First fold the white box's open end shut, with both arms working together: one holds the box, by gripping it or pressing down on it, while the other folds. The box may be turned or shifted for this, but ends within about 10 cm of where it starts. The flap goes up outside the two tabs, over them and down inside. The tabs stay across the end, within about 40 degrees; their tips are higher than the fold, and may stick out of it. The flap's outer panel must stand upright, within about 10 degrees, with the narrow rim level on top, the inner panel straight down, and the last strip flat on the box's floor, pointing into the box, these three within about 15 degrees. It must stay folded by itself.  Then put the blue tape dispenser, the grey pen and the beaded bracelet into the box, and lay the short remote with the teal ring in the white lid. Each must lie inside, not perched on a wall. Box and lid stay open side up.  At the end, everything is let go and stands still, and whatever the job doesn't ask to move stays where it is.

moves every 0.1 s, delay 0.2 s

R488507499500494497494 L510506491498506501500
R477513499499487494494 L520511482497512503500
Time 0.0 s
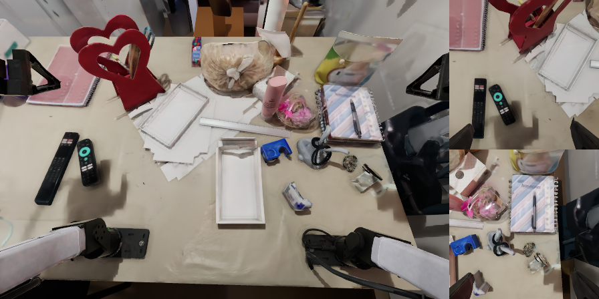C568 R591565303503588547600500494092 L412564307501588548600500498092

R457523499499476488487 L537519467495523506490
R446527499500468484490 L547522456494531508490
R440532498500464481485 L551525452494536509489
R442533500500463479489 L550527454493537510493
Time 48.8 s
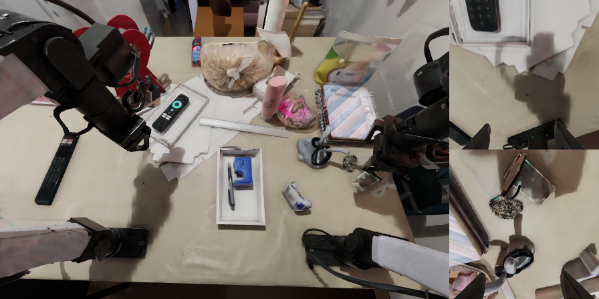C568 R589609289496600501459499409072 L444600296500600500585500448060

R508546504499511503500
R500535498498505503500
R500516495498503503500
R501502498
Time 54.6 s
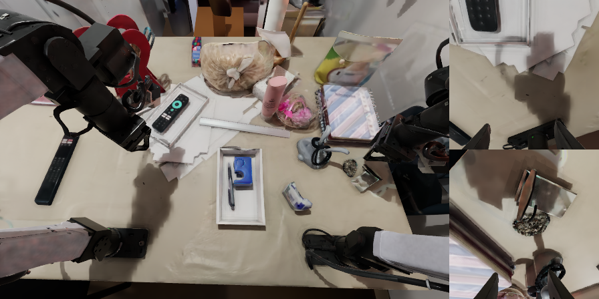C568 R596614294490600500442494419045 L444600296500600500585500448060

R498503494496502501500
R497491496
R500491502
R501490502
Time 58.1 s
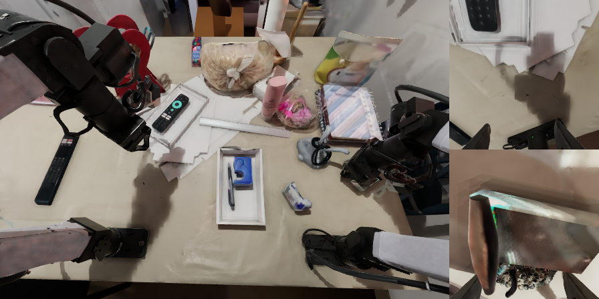C568 R595637290497600505427501432075 L444600296500600500585500448060

hold
R500501499499500500495
R500501499499500500495
R500501500500500500490
R501501500500500500490
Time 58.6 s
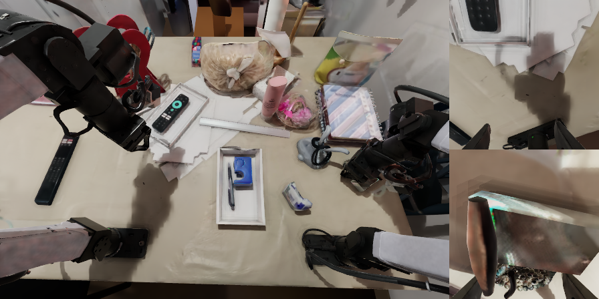C568 R595637290497600504427501432072 L444600296500600500585500448060

R501500500500500500490
R502500501500500500490
R502500501500500499490
R503500502500500499490
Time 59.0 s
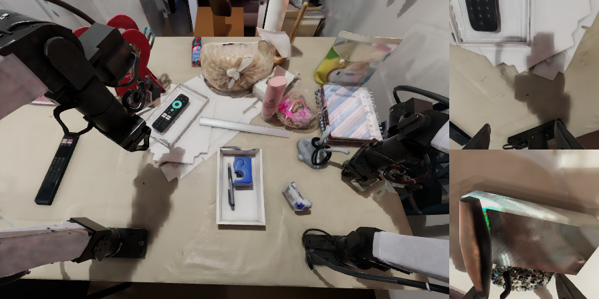C568 R594637290496600504427500432059 L444600296500600500585500448060

R503500502500500499490
R503500502500500499495
R503500502500500499495
R503500502500500499495
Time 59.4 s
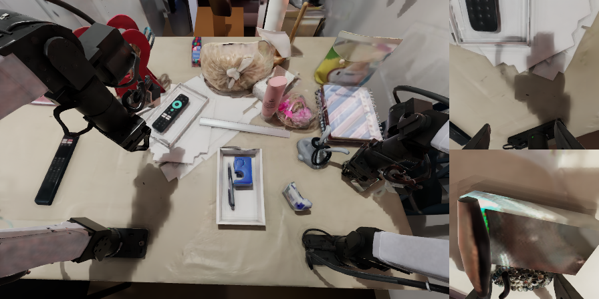C568 R594637289496600504427500432056 L444600296500600500585500448060

R503500502500500499505
R503500502
R503500502
R503500502
R503500502
R503500502
R503500502
R500498501
R498495500
R495494500
R492492500
R489492499
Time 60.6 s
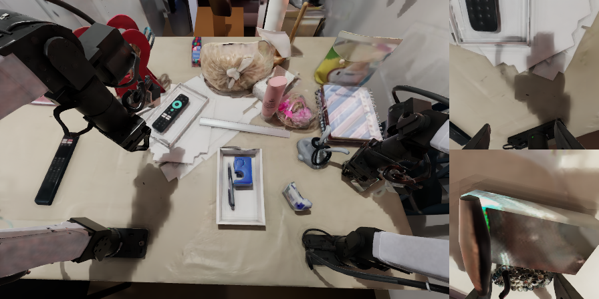C568 R594637290497600503428500431056 L444600296500600500585500448060

R490491499503500502500
R493492499503500502500
R494493500502501502500
R495494500502501502500
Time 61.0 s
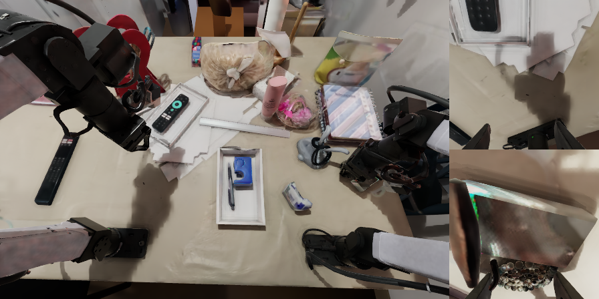C568 R592636289498600503429501430056 L444600296500600500585500448060

R496494501502501502500
R496494501502501502500
R496494501502501502500
R497495502502501502500
R497497502
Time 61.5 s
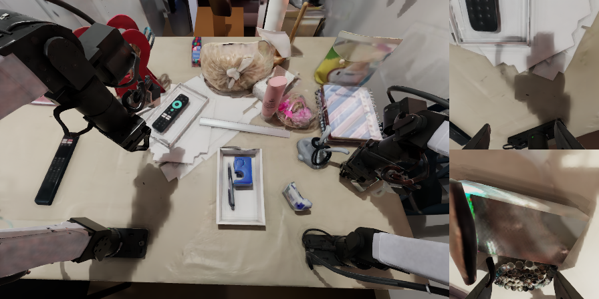C568 R592636289498600503429501430056 L444600296500600500585500448060

R498498501
R499498501
hold
hold
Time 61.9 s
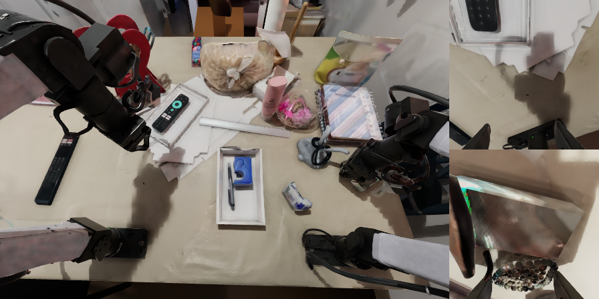C568 R591635289496600504428500430056 L444600296500600500585500448060

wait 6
R501495503500499499500
R500491504500498499500
R500480507501495499500
R501471508502493498500
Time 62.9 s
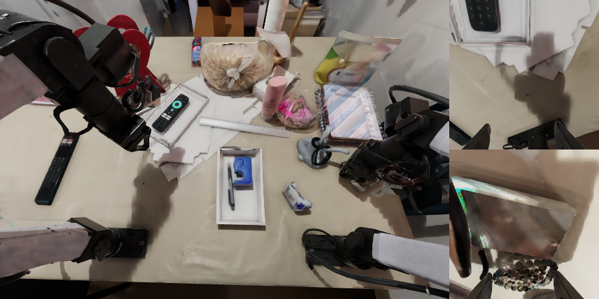C568 R591635288496600503429499430056 L444600296500600500585500448060

R503454510503490498500
R504441511503487498500
R501437509504482498500
R497439505505479498500
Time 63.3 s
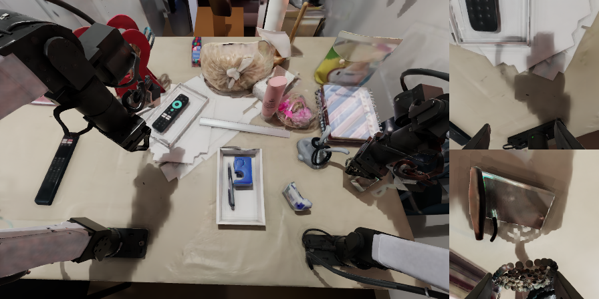C568 R590623288495600500432497427056 L444600296500600500585500448060

R486460496504465499500
R477478492504454499500
R469492489502445499500
R466497488502441500500
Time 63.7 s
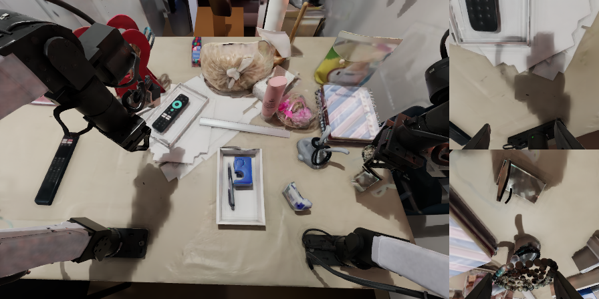C568 R587606287495600502452499412056 L444600296500600500585500448060

R465501488501440500500
R464504486499440500500
R464507485498440499500
R464508484498441499500
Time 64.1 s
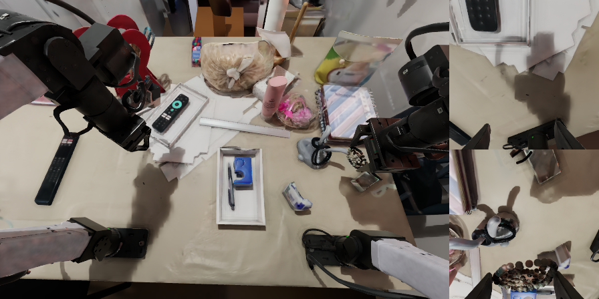C568 R575603285495600502509503400056 L444600296500600500585500448060

R464508484499441499500
R465509483499441499500
R465510483499441499500
R466512484499441499500
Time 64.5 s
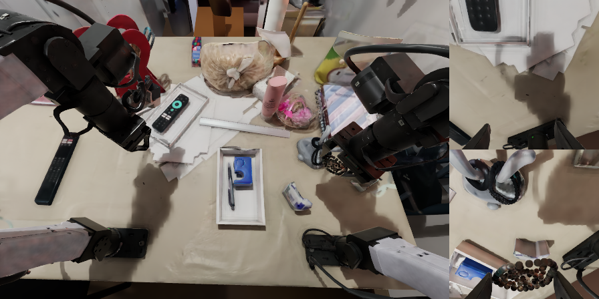C568 R561603280495600499565502424056 L444600296500600500585500448060

R466514485498442498500
R465516487498442497500
R464517487499441497500
R464517488500441498500
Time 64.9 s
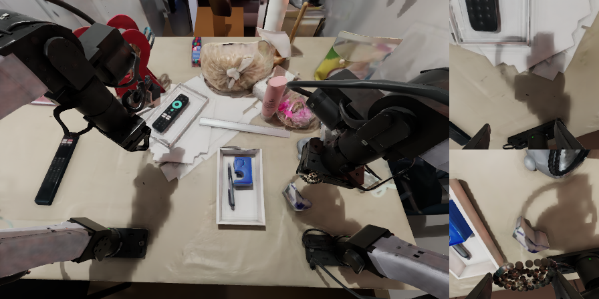C568 R547605274496600495597503476056 L444600296500600500585500448060

R464516489501441498500
R463515490501441498500
R461513492501441499500
R458512494502441500500
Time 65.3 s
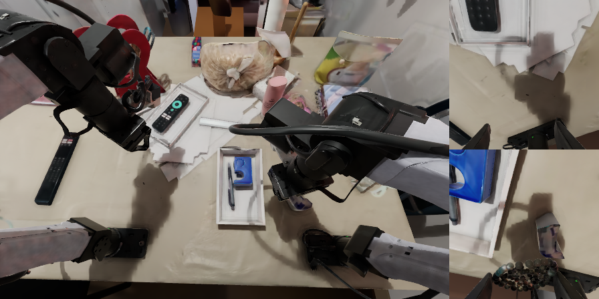C568 R534610268501600493593502536056 L444600296500600500585500448060

R459512494502440500500
R460513493502440500500
R472522497502455500500
R484532500501471500500
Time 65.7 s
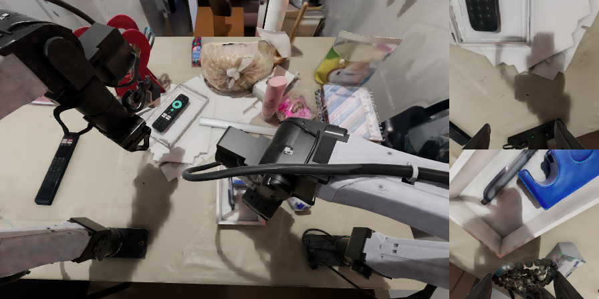C568 R521614263505600494557502582056 L444600296500600500585500448060

R496539503501485498500
R506545500499491495500
R507543499499495495500
R507538499499496495500
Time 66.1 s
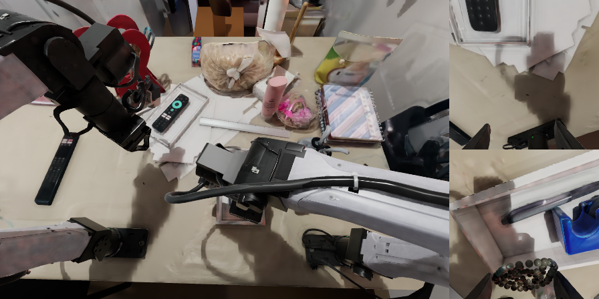C568 R513622263501600498531502595056 L444600296500600500585500448060

R505531500499497496500
R504527501499497496500
R504520500500497496500
R506514500500498496500
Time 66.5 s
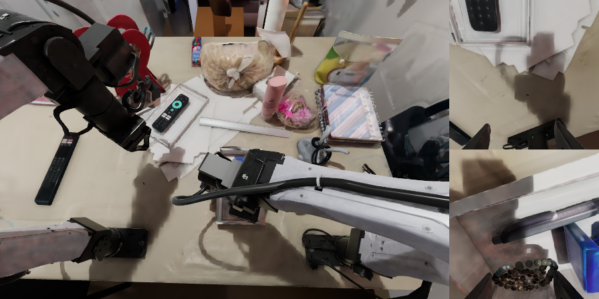C568 R513631263503600497529502596056 L444600296500600500585500448060

R506511500500498497500
R506510500500498497500
R506510500500498497500
R506510500500498497500
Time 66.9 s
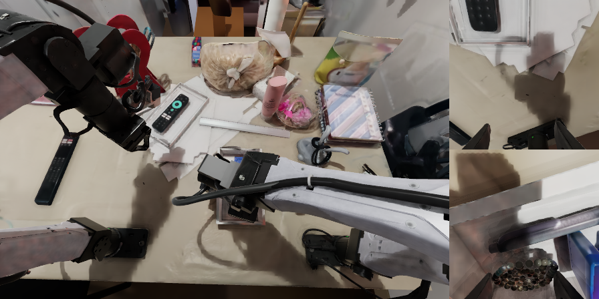C568 R513633263503600497529502596056 L444600296500600500585500448060

R505508500499498497500
R503505500
R501502500
hold
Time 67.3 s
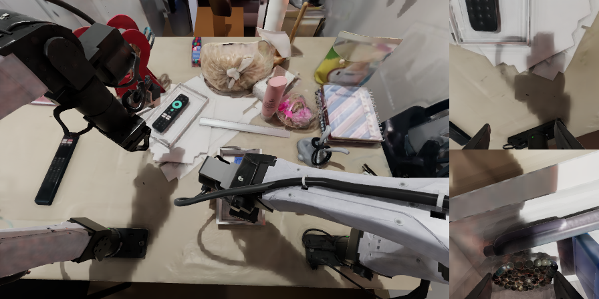C568 R514635263505600497527501596056 L444600296500600500585500448060

hold
hold
R501500500500501500514
R500500500500501500509
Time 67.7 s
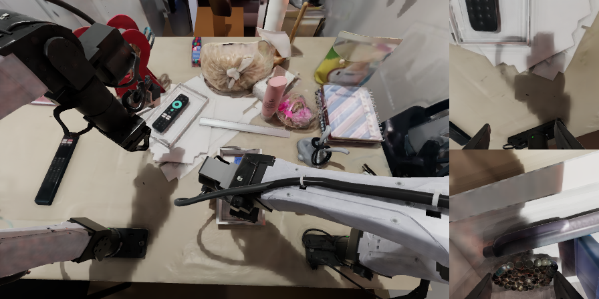C568 R514636263506600497526501596056 L444600296500600500585500448060

hold
hold
hold
hold
